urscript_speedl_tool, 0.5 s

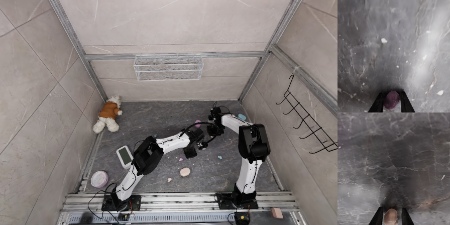R 296 858 496, -2 99 12, 100 1 10, 25. L 123 859 354, 13 99 2, 25 -1 -97, 23. Camera 875, -1 77 63, 100 1 0

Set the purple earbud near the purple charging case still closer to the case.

speedl(in_tool([0.016, 0.005, -0.114, 0.00, 0.00, -0.01]), a=5) # right
rq_move(185) # right
speedl(in_tool([0.006, -0.002, -0.044, 0.00, 0.00, 0.00]), a=5) # left
rq_move(236) # left
